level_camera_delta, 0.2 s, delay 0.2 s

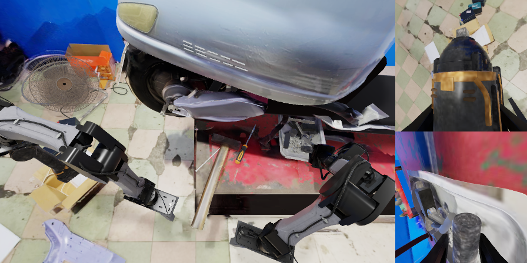R 526 784 363, 12 69 71, -13 72 -68, 39. L -572 552 274, -50 85 16, 75 34 57, 65. Camera 812, 0 86 51, 100 0 0

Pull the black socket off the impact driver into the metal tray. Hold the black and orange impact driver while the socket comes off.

R484448461500500499499 L493494502501501505459
